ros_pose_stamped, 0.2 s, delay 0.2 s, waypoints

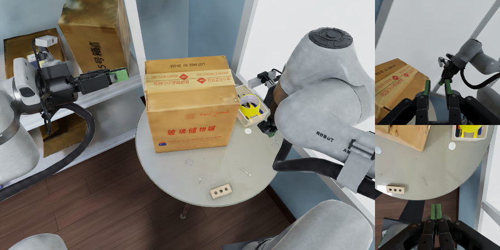R 325 -310 240, 5 -2 -100, 32 -95 4, 4. L 436 76 429, 12 -99 2, -83 -9 55, 30. Camera 8 2 838, 54 -11 -84, -18 -98 1
right_pose: {position: {x: 0.3252, y: -0.3102, z: 0.2400}, orientation: {x: 0.986, y: 0.165, z: 0.024, w: 0.016}}
right_gripper: {position: 0.0041}
left_pose: {position: {x: 0.4359, y: 0.0756, z: 0.4286}, orientation: {x: 0.634, y: -0.294, z: 0.376, w: 0.608}}
left_gripper: {position: 0.0299}

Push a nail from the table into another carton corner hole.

right_pose: {position: {x: 0.3421, y: -0.2678, z: 0.2819}, orientation: {x: 0.987, y: 0.160, z: 0.003, w: 0.004}}
right_gripper: {position: 0.0000}
left_pose: {position: {x: 0.4412, y: 0.0434, z: 0.4268}, orientation: {x: 0.672, y: -0.221, z: 0.312, w: 0.635}}
left_gripper: {position: 0.0298}
